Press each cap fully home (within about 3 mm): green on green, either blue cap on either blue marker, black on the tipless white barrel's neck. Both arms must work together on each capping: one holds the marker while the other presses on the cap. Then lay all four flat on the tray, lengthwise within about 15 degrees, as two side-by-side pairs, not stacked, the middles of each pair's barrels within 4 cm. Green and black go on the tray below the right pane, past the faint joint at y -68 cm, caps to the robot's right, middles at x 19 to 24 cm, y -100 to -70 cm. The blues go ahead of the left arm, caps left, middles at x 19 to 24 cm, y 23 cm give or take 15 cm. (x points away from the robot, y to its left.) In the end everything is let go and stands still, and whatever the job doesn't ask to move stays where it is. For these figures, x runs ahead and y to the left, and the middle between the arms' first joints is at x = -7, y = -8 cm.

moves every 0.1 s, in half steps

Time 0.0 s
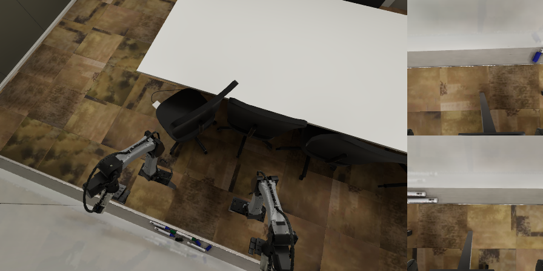C570 R394749260482588456406499535093 L560753199484589458407501537093

R511516489504488505460 L484516497497504499460
R520530480505474509460 L467534497496510500460
R538554464511456517464 L443560496491516499463
R546564457512444526484 L432570489485516499484
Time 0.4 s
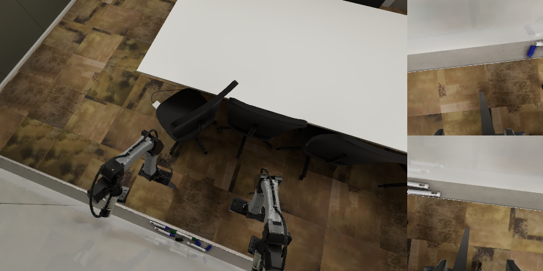C570 R397755257486589458403496525047 L555759200482590461410501544047

R553572448510434533492 L423576482478516500492
R548574446507434536500 L420576475473514502500
R548576441506432538500 L417574471469512503500
R550576439505432541500 L413572468466510506500
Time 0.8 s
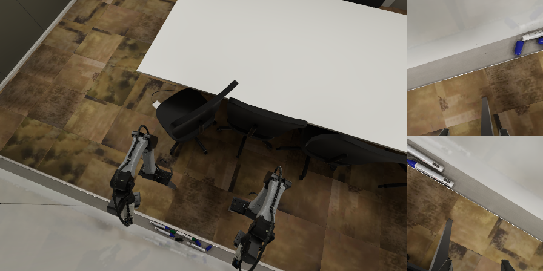C570 R410771248491592462404482480039 L540777203476588460421506561039

R555578437503432542500 L412568469464508507500
R556582434503432542500 L410568472465506509500
R561586434501432542500 L409564474464506511500
R563586434499432543500 L411562478463506514500
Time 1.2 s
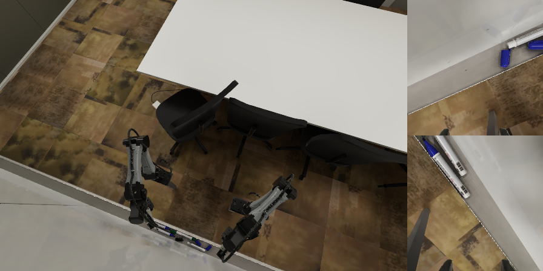C570 R422787241489592463424468443039 L526794204471584454430514569039

R568584436496432542500 L412558482463504514500
R570584437496432542500 L413552486465504515500
R563580440495438538500 L425544481468500516500
R554578445494446534500 L435542480471498519500
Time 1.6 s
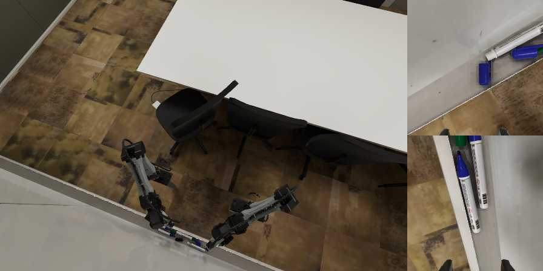C570 R434803234485591462456459420039 L515808206467578447436523573039

R529564453491464522500 L453534473477496519500
R512552459490480514500 L465526468483494517500
R501526470490490508500 L474502469485494516500
R499510479493494505500 L479490478488496513500
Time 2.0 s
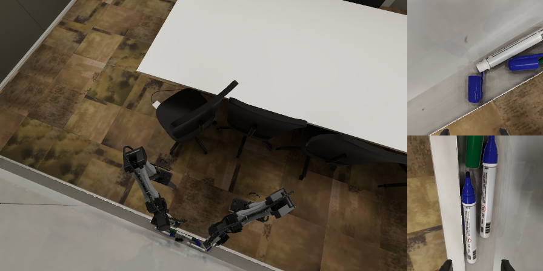C570 R437812230484590459468456416039 L511814204465575444435524572039

R498500488495498504500 L487484483489496511500
R497502497 L495488487492496507500
R496504501 L500494489494496502500
R493504503 L503496490494496502500
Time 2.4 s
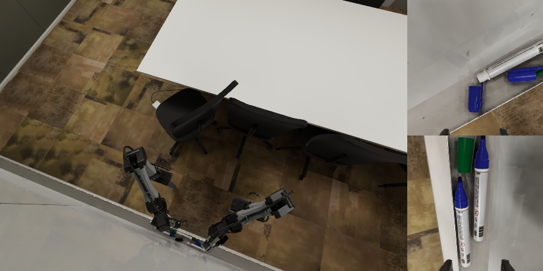C570 R438811228484588456469453417039 L509813203462571442434523571039

R495504504 L504498492
R495504504 L504500494
R497504503 L503498497
R498504505 L501498497
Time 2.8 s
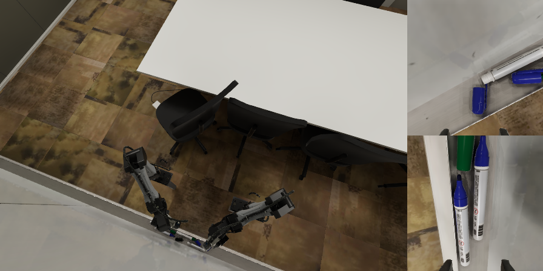C570 R437811228483588456469453417039 L510813202462570440433524570039

R498502505
R499502503
hold
hold
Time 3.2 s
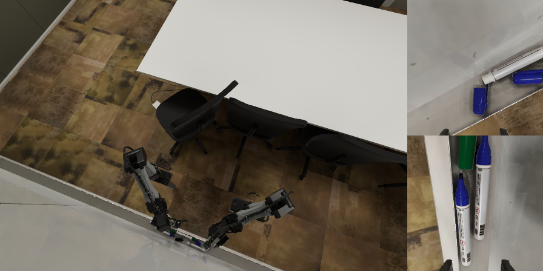C570 R437812228483588456470453417039 L510812202462570440433524570039

R511512496499496498485 L496506495502502499493
R521524488499492498485 L493512492502504499493
R530536482497488497493 L485526482502508499500
R538540477494486496500 L477540479503514501500
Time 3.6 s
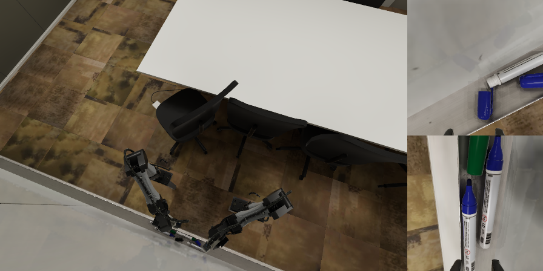C570 R438817228482589458472454415025 L510815199464571439433525570033

R535534474492488495500 L473544480503516501500
R528528472491492493500 L470536483501518504500
R523514476491494493500 L467514491499516509500
R518512480493496492500 L472510493499512509500
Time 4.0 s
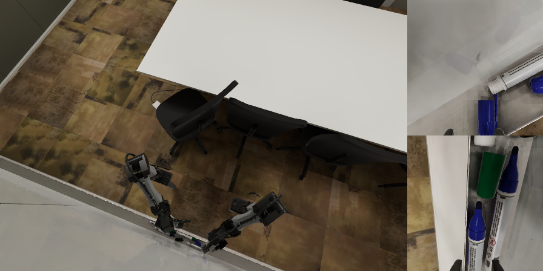C570 R440822226484588456475453415025 L509821196462572441436526573033

R515512484493496494500 L476512498501510508500
R514514486496496495500 L483520500502508506500
R511514489496498495500 L488524502501506504500
R511508489496498495500 L489516504501506504500
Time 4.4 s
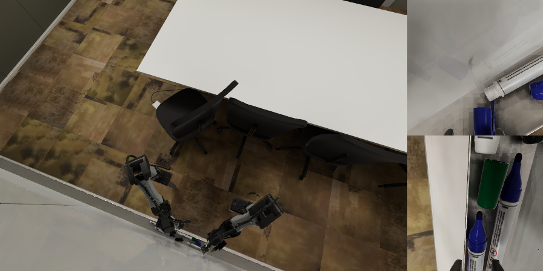C570 R440824225484588455476452416025 L508824195460571442437525574033

R510504492496498495500 L489514504501504504500
R510500492496498495500 L488512502501504504500
R509500495498498494500 L493516505505504502500
R509500495 L499520509506504500500
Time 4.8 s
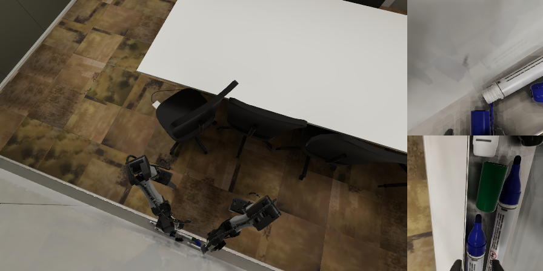C570 R441824224485588454476452416025 L507825195460570442437525574033

R509500495 L497514510504504500500
R509500496 L495512510504504500500
R506500498 L495510508504504500500
L494508507504504500500
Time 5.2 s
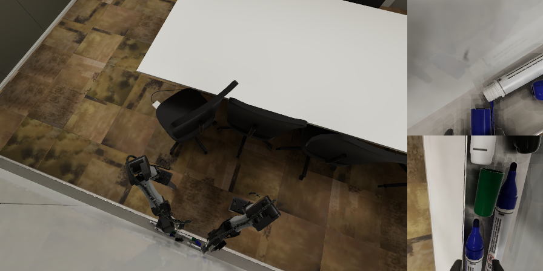C570 R442824224486588454475452416025 L508826195460571442437525574033

L495510508504504500500
L495508508504504500500
L496508508
L498508507
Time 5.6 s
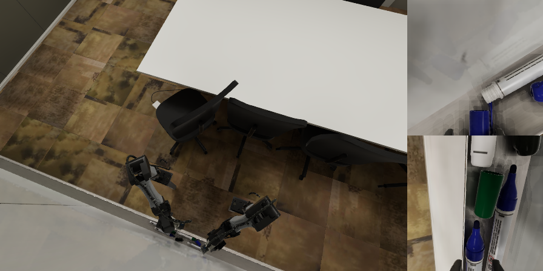C570 R442824224487588454475452416025 L507826195459570442437524574033

L500508506
L500506506
L502506506
L504506505
L503506503
L503506503
L504506505
L504506505
L504506505
L503506503
L503506503
L504506505
R486500497500504500500 L505512509503502497490
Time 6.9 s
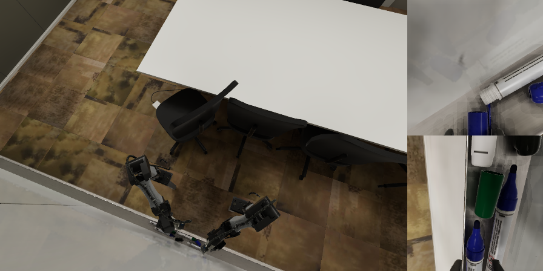C570 R442824224487588454475452416025 L507826195458570443438524575030

R474500493500510500500 L510520509504502494490
R469500492500512500500 L513518506504500494472
R472500493500510500500 L516518503502498493477
R483498496500506500500 L513510501500496494484
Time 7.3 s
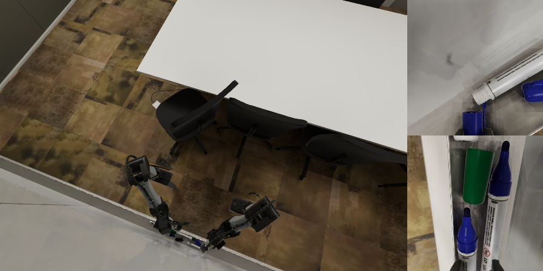C570 R438824223485588455471452417025 L506827196457571444439522576017

R493498498 L510506498499496496484
R496502500 L515498501499496496484
R496506501503502501500 L522492500498496494490
R494510502 L525484504498496494490
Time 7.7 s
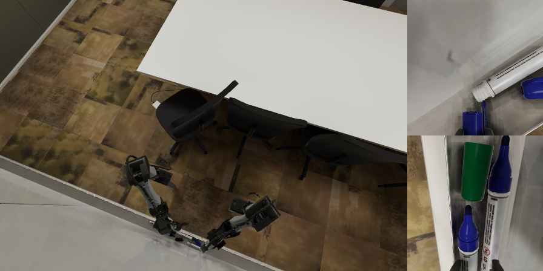C570 R437824223484588455471452417025 L506826196457571445439522576017

R494514502505502502500 L526476505
R494508502 L524464506
R494506502 L519456506496496500490
R495504504 L500440506500496506490
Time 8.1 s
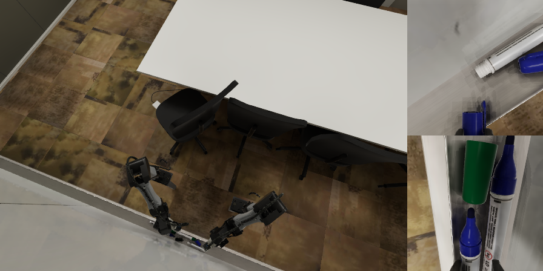C570 R437826223484588455471452417025 L511824199460575447440522577017

R495504504 L481430511507498512490
R496504506 L451422529519500523490
R496504506 L431416543528500530490
R496502506 L422416566540502538490
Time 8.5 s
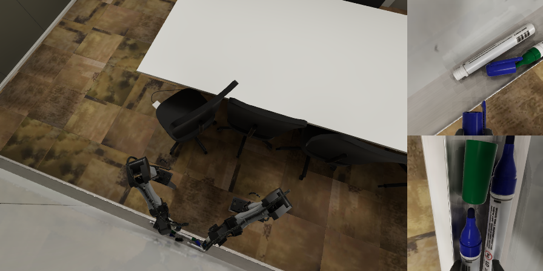C570 R437826223483588455471452417025 L506816207454579459442508581017

R497502503 L421414581548502544490
L424408593554502548490
L422402600556504554490
L426402594553504551490
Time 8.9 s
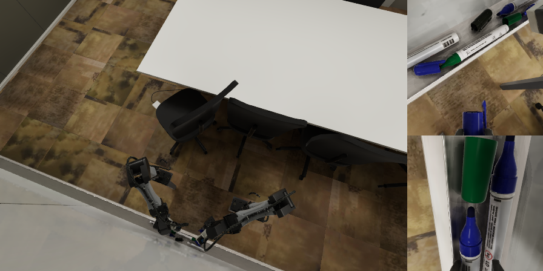C570 R437826223483588456471453417025 L497809221441579482446479582017

L431402584551502549490
L438408564540500543490
L445410546530498540490
L453422522517496534490
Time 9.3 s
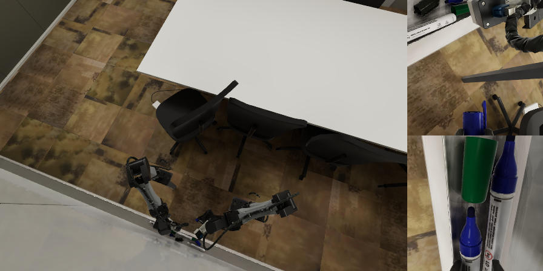C570 R437826223483588456471453417025 L492804235432573503452452574017

L458428503505494530490
L462432489498494529490
L462434484493496528490
L461434482491496527490
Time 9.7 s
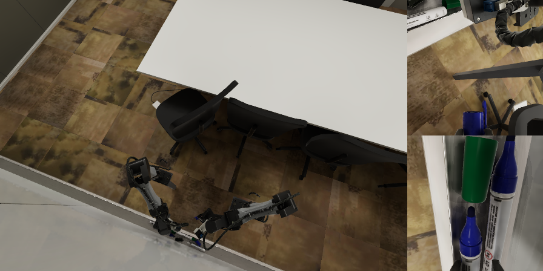C570 R437826223483588456471453417025 L492803237431572508453446570017

L463434482489496528490
L466442483488496526490
L477460485492496518490
L487482488495496508490
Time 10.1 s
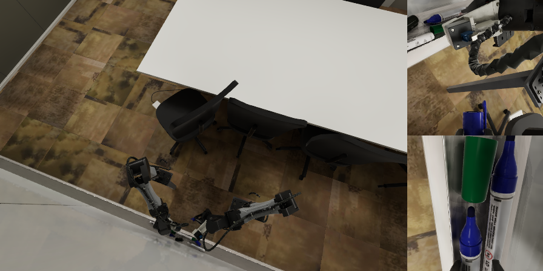C570 R437826223483588456471453417025 L488796236423564506458444571017

L493494492497496503490
L498500494
hold
L502504499
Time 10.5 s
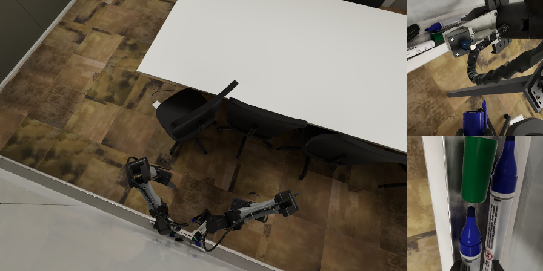C570 R437826223483588456471453417025 L487794235422563504458444571017

L501504502
L501504502
L501504502
L501504502
L501504502
L501504502
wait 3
R499508509502500499494
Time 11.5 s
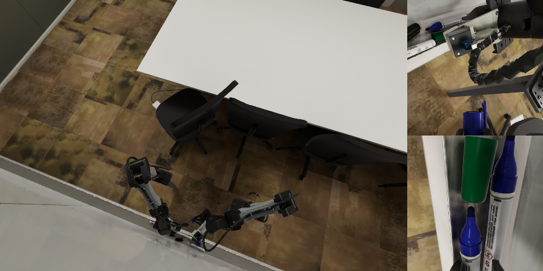C570 R437826223483588456471453417023 L487795235423563503458444571017

R499516515506500500494
R500516513
R502514510
R500514511502500499481
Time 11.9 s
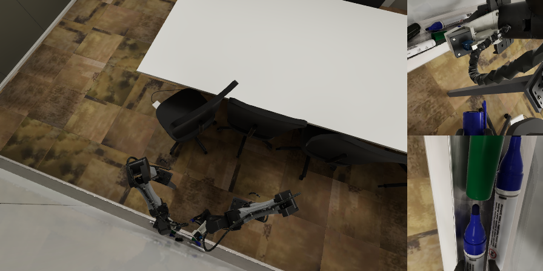C570 R436826224483589458470454416016 L487795235423563503458444571017

R500514511502500499481
R500508504500500500488
R500504500498500501488
R503488501498500501488
R503472503
R509444507496494500490
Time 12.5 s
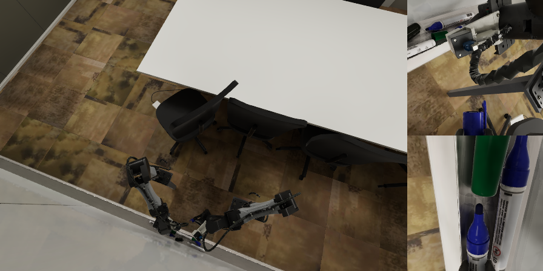C570 R436826225482589459470455416013 L487795235423563503458444571017

R516416509489486498490
R532402505473466495490
R544396492459448492490
R550406492450434491490 L485504510503506503490
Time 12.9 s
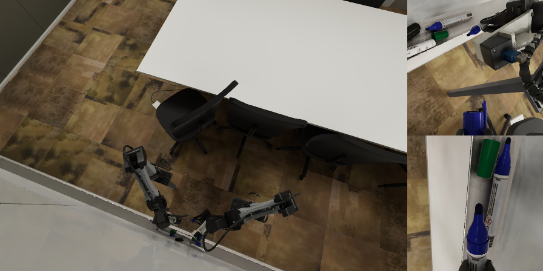C570 R438815230490587451482450415013 L487795235423563504457444571017

R551414489446428493490 L468508518508512505490
R558410478440426495490 L448508522512516510490
R563400468436426494490 L431500522515518518490
R560398460434430495490 L431484511510516520490
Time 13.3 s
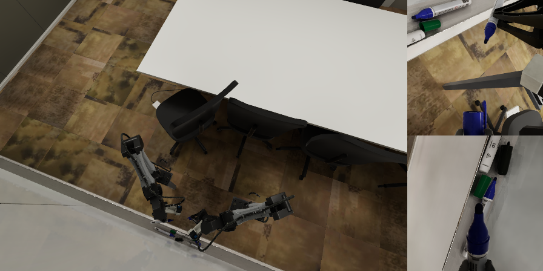C570 R444808233512576436508435424013 L481801237425565512460441570017

R555400458436436494490 L434470501506512521490
R556412466445450495490 L452462499501506519490
R560420473451462495490 L470468499499504515490
R549430477460476496490 L485478499500502511490
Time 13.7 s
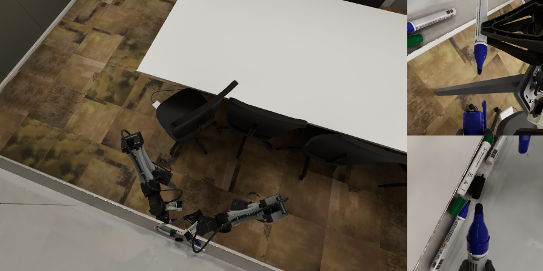C570 R450802232528566430523425438013 L475799237422561515465438570017

R535440478467484493490 L491484499501502508490
R519444476472492493490 L492486501501502508490
R514446475474496493490 L492486501501502508490
R512448476474498493490 L494488500500502506490
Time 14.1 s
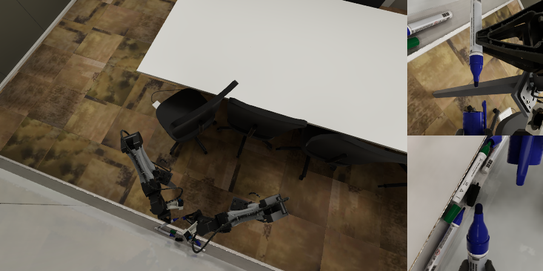C570 R452801232531564430526423441013 L475798238421559516467437570017

R512448476474498493490 L496492500
R511454479478498493490 L498496501
R508466482483498496490
R506478487488500496490
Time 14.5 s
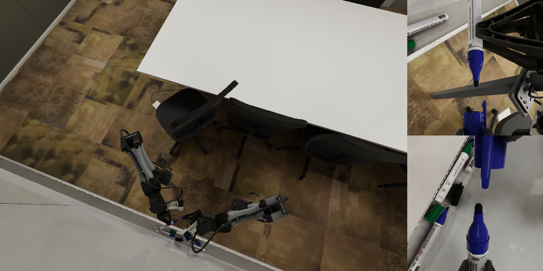C570 R453797230533558425525418448013 L474797238420558516468436570017

R505484490492500496490
R502492495
hold
hold
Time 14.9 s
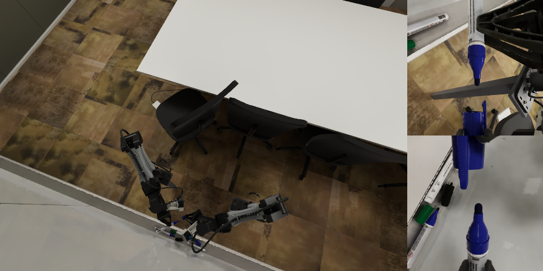C570 R454795229534555423524416451013 L474797238420558516468436570017

hold
R498504501
hold
hold
R499504503
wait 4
R503506503
R508510505
R513508506
R515504505
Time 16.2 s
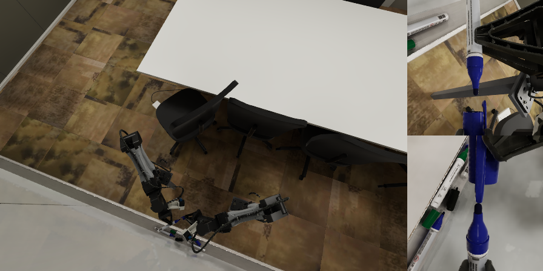C570 R455796231535556425525417450013 L474797238420558516468436570017

R513498501
R511498500
R511498500
R507498497
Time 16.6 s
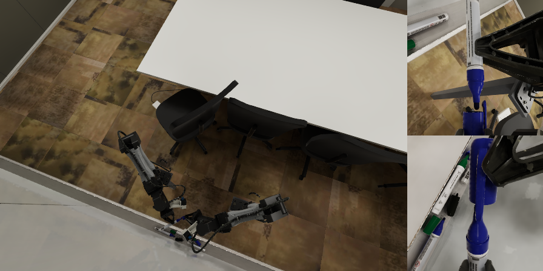C570 R458796232535556425525417450013 L474797238420558516468436570017

R503500497
R498500494
R498500494
R500498494
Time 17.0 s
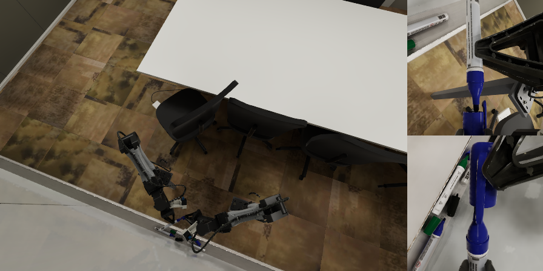C570 R458796232535556424524417450013 L474797238420558516468436570017

R500498494
R500498496
R501498497
R501498497
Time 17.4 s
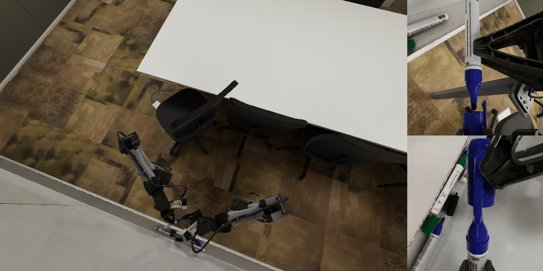C570 R458796231534555424524417450013 L474797238420558516468436570017

hold
hold
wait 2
R503498501
R503498503
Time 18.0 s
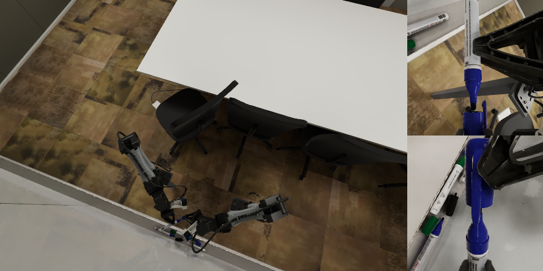C570 R458796231534555424524417450013 L474797238420558516468436570017

R505498502
R508500504
R508500504
R510500505
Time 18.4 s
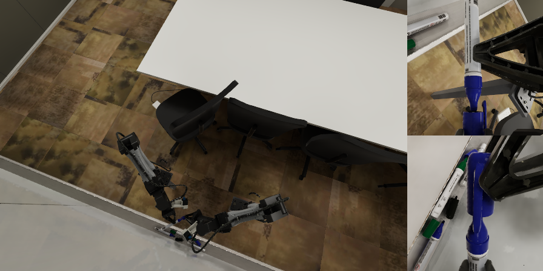C570 R460797232534555424524417450013 L474797238420558516468436570017

R512498504
R515498505
R517498504
R517496504
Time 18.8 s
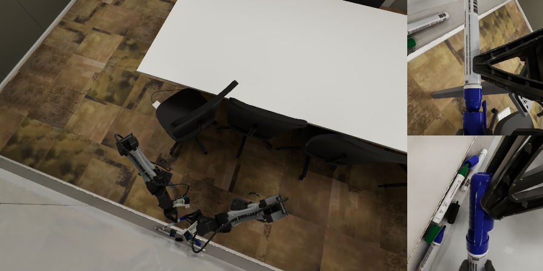C570 R462797233534555424524417450013 L474798238420558516468436570017

R528494511501496497490 L497496497
R534494517502490495490 L496492495
R533492515504488494490 L493490494498498505490
R539490518505482492490 L488482490496496508490
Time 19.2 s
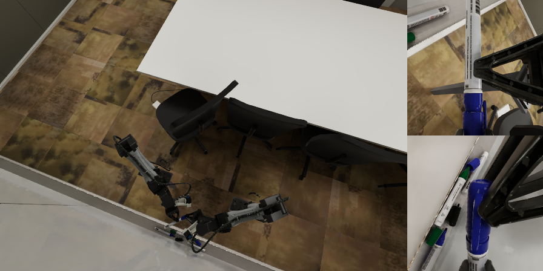C570 R464798234533555424525417450013 L475798239422559518467436570017

R544488522505478490490 L483476483493494511490
R552486523506476487490 L480472480492494512490
R550486524506476487490 L480472480492494514490
R552486525506474487490 L478466474490492514490
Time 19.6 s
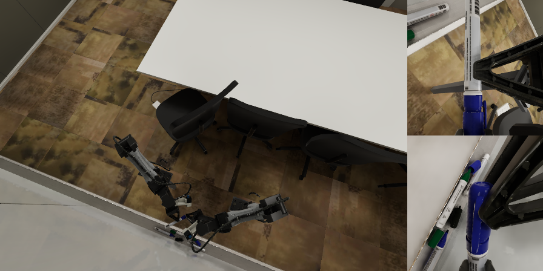C570 R465798235534556424525417450013 L475798239422560519467436569017

R555484526505472485490 L474462469489490517490
R553484527506472487490 L472460466487488518490
R558484529505470485490 L469454463486488520490
R561484533507468485490 L468452461486486520490
R561484531507468485490 L468452461486486520490
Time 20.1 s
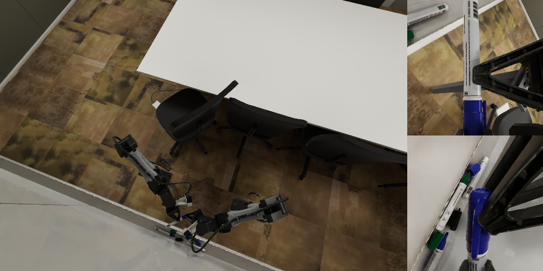C570 R465798235535556425525417450013 L475798239422560519467436569017

R561484531505468485490 L468452461484486521490
R561484531505468485490 L468452461484486521490
R561484531505468485490 L468452461485486523490
R561484531505468485490 L468452461485486523490
R561484531505468485490 L468452461485486523490
R561484531505468485490 L467452459485486523490
R561484531505468485490 L467452459485486523490
R542488521505478490490 L477466472490490514490
R524494512502488495490 L488480485495496508490
R513496506501494497490 L495490491497498503490
R500500500500498500490 L500500500500500500490
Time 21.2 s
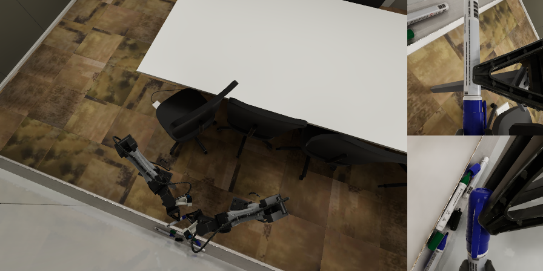C570 R465798235535556425525417450013 L475798239422560519467436569017

R503500501500498500526
R503498501500498500526
R500496506500498500521
R499494509
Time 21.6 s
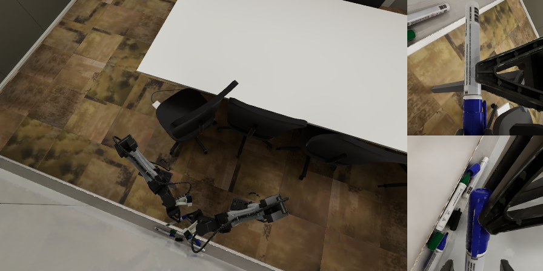C570 R465798235535556425525417450038 L475798239422560518467436569017

R499494509
R499496509
R489488523504500500500 L518506480487506500490
R482478539507502502500 L535512461475512501490
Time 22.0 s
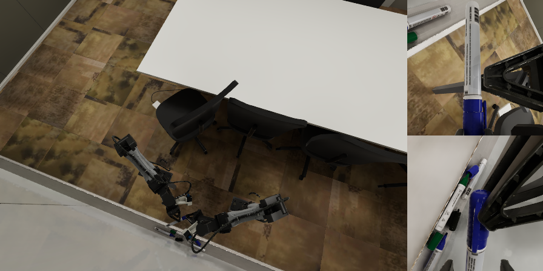C570 R465796237536555425524417451038 L476798237422560516467438571017

R489486521522514502500 L562522438459522498490
R498500494536528504500 L584536434449532496490
R508518465547542506500 L598550437443540491490
R510542458554550507500 L603554444443544489490
